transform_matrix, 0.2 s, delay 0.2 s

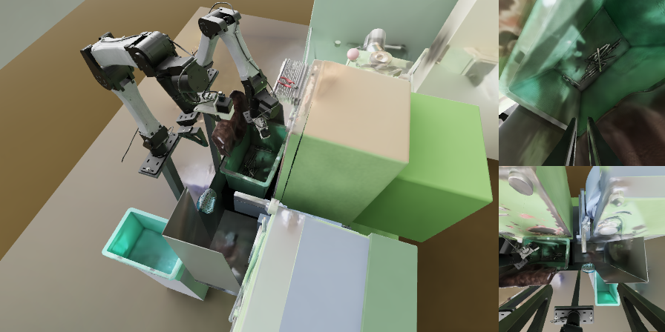R 276 -261 605, 47 -1 -88, -1 -100 1, 92. L 313 67 255, 4 0 -100, -77 -64 -3, 16. Camera 534 -695 1200, -17 50 -85, 95 31 -1
right matrix: 0.884 -0.005 0.467 0.276 0.001 -1.000 -0.013 -0.261 0.467 0.012 -0.884 0.605; gripper: 0.092
left matrix: 0.642 -0.765 0.042 0.313 -0.766 -0.643 0.003 0.067 0.024 -0.034 -0.999 0.255; gripper: 0.016

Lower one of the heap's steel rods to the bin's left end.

left matrix: 0.517 -0.856 0.006 0.326 -0.856 -0.516 0.041 0.037 -0.033 -0.026 -0.999 0.208
